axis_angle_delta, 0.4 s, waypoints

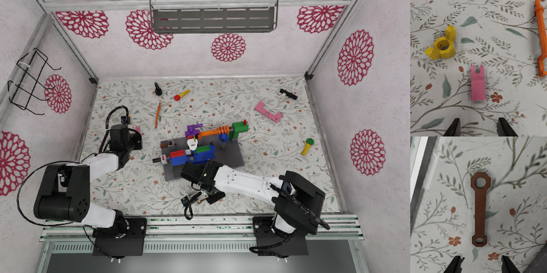R 124 -45 61, 0 1 -100, 89 47 1, 33. L 380 296 48, 71 5 -70, 7 -100 -1, 35. Camera -42 -35 905, 44 1 -90, -1 -100 -2

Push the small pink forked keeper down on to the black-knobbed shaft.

right position: 0.0 -0.1 0.0; rotation: -0.90 0.44 0.05 0.2; gripper: 3.4
left position: 1.5 0.3 -1.3; rotation: -0.42 0.42 0.80 2.5; gripper: 3.6
